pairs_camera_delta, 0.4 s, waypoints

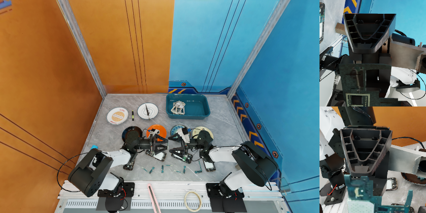R 61 213 740, -100 2 1, -1 -54 84, 88. L 34 211 729, 100 2 1, 2 -84 -54, 53. Camera 874, 0 -65 -76

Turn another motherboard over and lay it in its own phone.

R: position x=-10 y=-6 z=+5 rotation rx=+0.5 ry=+0.6 rz=+1.4 grip=-1 | L: rotation rx=+0.1 ry=+0.0 rz=+0.0 grip=-6
